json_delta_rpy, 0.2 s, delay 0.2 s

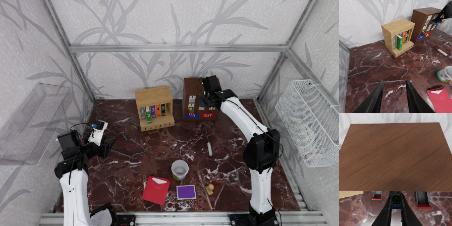R 536 -138 206, 67 1 -74, 0 -100 -2, 18. L 288 316 231, 78 -37 -50, -42 -91 1, 44. Camera -119 59 889, 64 0 -77, -1 -100 0

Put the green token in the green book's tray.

{"right": {"position": {"x": 0.4, "y": 1.7, "z": 0.3}, "grip": 0.00}, "left": {"grip": 0.48}}
